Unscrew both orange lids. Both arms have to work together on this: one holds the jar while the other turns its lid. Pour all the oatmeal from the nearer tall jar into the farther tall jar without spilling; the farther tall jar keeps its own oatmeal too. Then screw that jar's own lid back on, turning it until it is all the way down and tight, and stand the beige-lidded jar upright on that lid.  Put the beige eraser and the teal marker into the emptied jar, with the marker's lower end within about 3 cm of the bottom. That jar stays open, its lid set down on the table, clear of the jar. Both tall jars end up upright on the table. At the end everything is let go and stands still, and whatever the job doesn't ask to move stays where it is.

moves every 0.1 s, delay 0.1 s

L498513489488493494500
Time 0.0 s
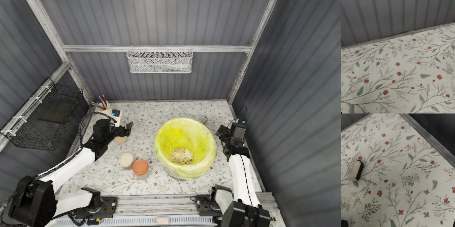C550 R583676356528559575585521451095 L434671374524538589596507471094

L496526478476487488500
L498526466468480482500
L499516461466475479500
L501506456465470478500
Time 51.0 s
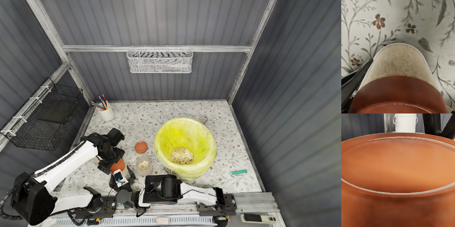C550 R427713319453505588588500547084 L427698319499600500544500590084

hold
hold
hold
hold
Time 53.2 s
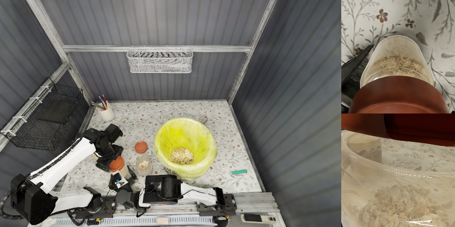C550 R427715318451508587587493549093 L427690319500600499540501592084

R499486501499501507500
R499490501500501505500
R500494501500501504500 L502500501
L502500503
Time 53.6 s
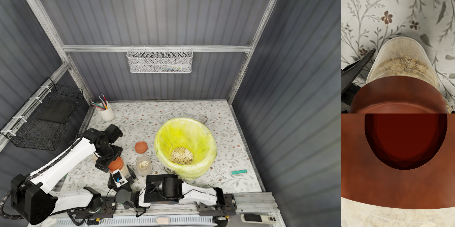C550 R427711318451505587587498549093 L426690318499600498540502592084

L502500503
R500502501 L502500503
R500503501 L502500503
R500503500 L502500503
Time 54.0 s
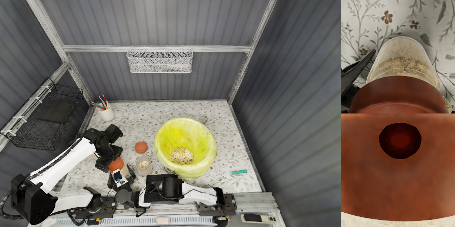C550 R427710318452504587587500548093 L426690318499600498540502592084

R499503500 L501500503
R499503500 L501500502
R499502500
R499503500
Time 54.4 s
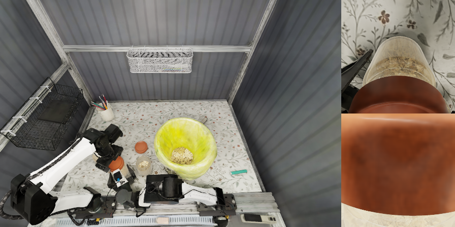C550 R427710318452504588588500548093 L427690319499600499540501592084

R500503500
R500503500
R500504500
R500504500
R502504494499499498500 L495499509500502500490
R504505487 L490497518500504500490
R510504479498498498500 L483495530500504500490
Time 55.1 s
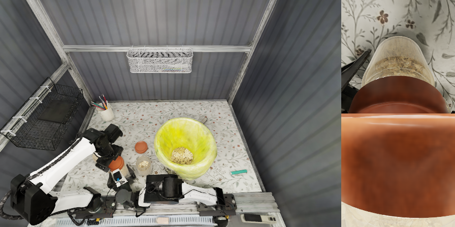C550 R427710318452504588588500548093 L426690320500600499541501591084

R516502473497497498500 L480493539500504500490
R523496467497496499500 L474494542500504500490
R526485468496497501500 L470496543500504500490
R530481470497500504500 L467498541500503500490
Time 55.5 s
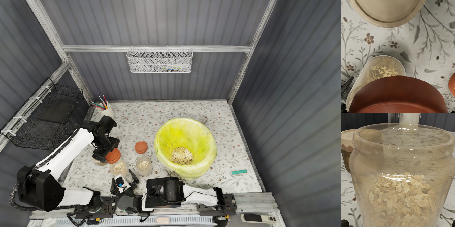C550 R432713311450509586586496550093 L419688331500600499541501591084

R532484470497502504500 L467499540500502500490
R538492470498503504500 L472500533500501500490
R546496477498505503500 L478500528
R553496493499507503500 L488500517
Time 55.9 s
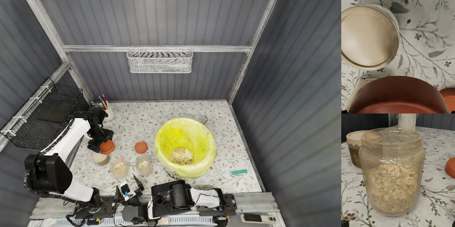C550 R442710301449510586586498551093 L409688343500600499540500592084

R555493504499508504500 L494500510
R553492513499508504500 L497501504
R550492518499508505500 L498501503
R540493517499507505500 L498501503
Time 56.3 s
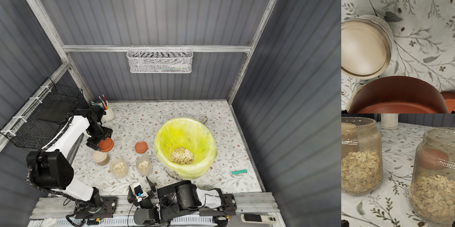C550 R458711302455511589589495546093 L408688345500600500541500591084

R532494515500506504500 L498501503
R520493510500504504500 L498501502
R512492506500503505500
R506491502499502504500
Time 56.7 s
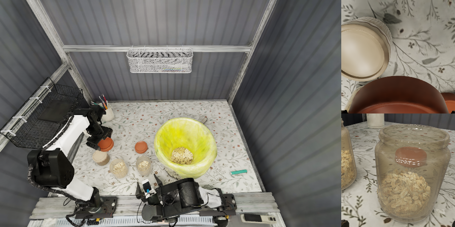C550 R467712306459511591591496542093 L407688346500600499541500591084

R504492501500501504500
R505494501
R505495502
R505497501
